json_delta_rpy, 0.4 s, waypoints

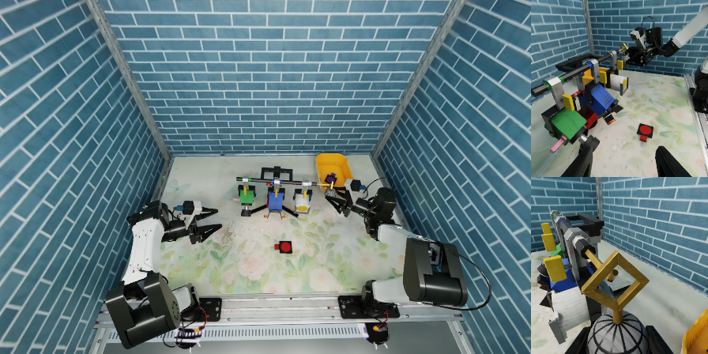R 350 -205 192, 58 81 -10, 82 -58 4, 45. L 217 209 247, 33 -94 -12, -94 -34 1, 55. Camera -127 61 877, 64 -2 -77, -2 -100 1

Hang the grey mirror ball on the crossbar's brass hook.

{"right": {"position": {"x": 3.6, "y": 15.3, "z": -0.2}, "rotation": {"roll": 0.0, "pitch": 0.0, "yaw": 1.6}, "grip": 0.00}, "left": {"position": {"x": 0.1, "y": 0.1, "z": 0.1}, "rotation": {"roll": 0.0, "pitch": -0.1, "yaw": 0.0}}}
